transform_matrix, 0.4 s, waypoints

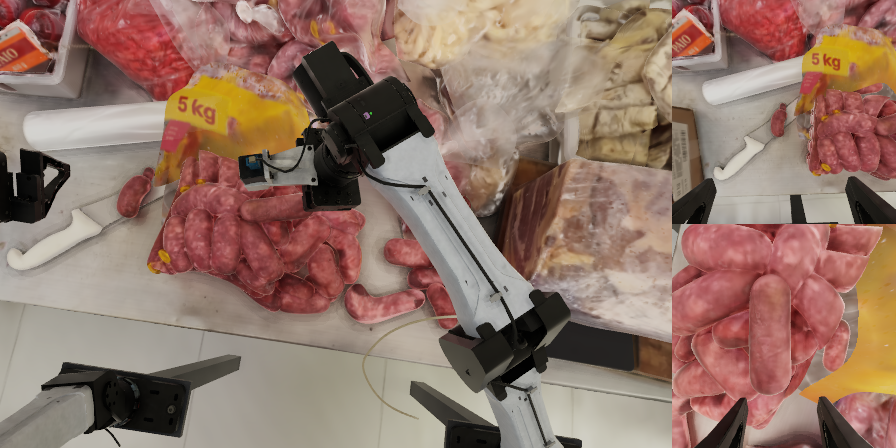R 342 55 148, -10 38 -92, 96 27 1, 52. L 275 351 308, 49 -2 -87, -2 -100 1, 95. Camera 155 -7 777, 22 3 -98, 14 -99 1
right matrix: -0.250 0.963 -0.099 0.342 0.887 0.269 0.376 0.055 0.389 0.006 -0.921 0.148; gripper: 0.052
left matrix: 0.871 -0.020 0.490 0.275 -0.015 -1.000 -0.015 0.351 0.491 0.006 -0.871 0.308; gripper: 0.095

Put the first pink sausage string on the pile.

right matrix: -0.253 0.956 -0.149 0.323 0.894 0.290 0.342 0.075 0.370 -0.047 -0.928 0.103
